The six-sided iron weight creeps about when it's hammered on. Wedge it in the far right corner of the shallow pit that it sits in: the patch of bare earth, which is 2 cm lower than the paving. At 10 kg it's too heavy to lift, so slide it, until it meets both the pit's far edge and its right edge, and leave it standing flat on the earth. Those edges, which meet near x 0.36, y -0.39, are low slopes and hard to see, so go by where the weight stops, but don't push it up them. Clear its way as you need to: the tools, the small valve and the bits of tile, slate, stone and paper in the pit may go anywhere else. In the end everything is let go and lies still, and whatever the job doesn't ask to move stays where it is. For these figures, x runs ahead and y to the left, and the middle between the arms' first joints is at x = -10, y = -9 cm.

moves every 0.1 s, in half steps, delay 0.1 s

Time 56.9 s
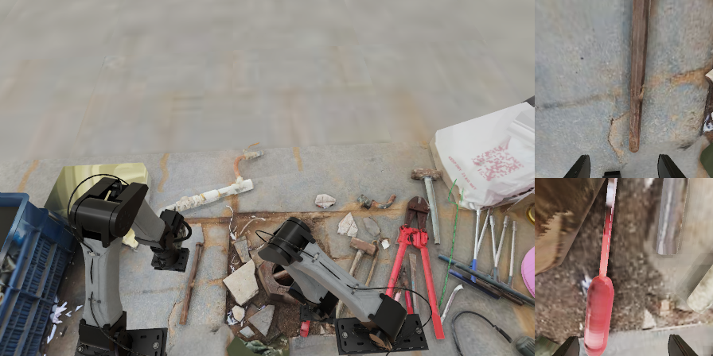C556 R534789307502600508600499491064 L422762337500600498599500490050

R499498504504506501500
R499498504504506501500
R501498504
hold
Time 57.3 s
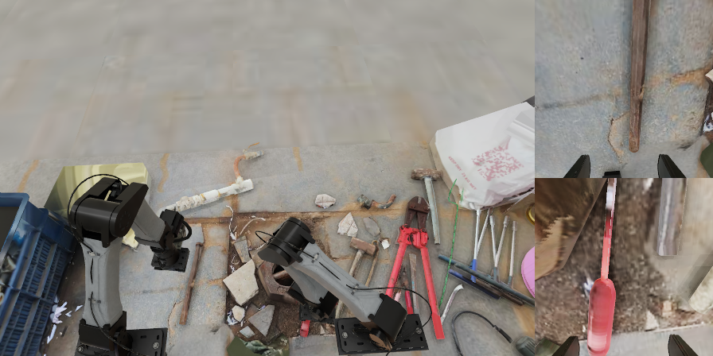C556 R534789308502600510599499488064 L422762337500600498599500490050

hold
R502498498
R502498498
R503498497
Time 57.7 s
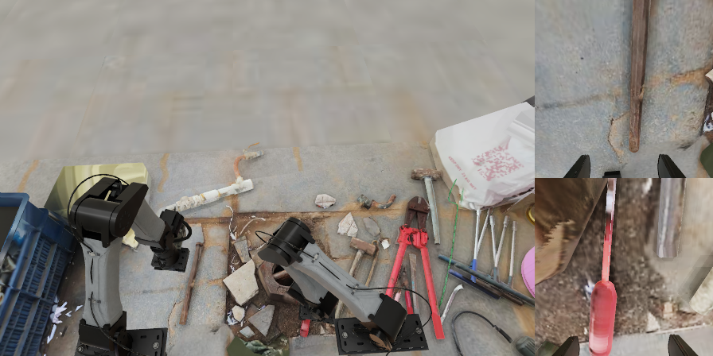C556 R534789308502599510599500487064 L422762337500600498599500490050

R503498497
R491508494502508498494
R477516493507516497494
R466534495509522498488
R465548501508526500490
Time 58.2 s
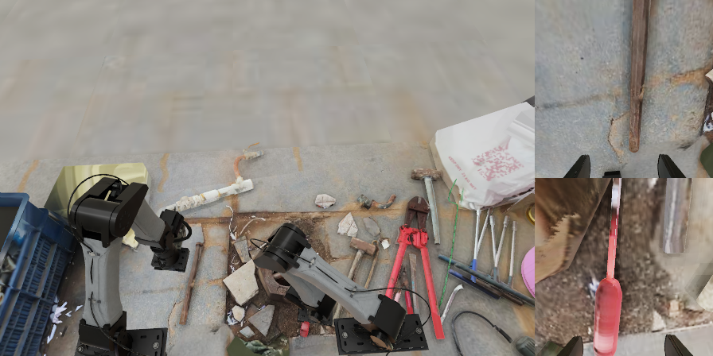C556 R530791307502599513599500485054 L422762337500600498599500490050

R481550502506522499494
R491544502504514499500
R500540502502508498500
R500538502
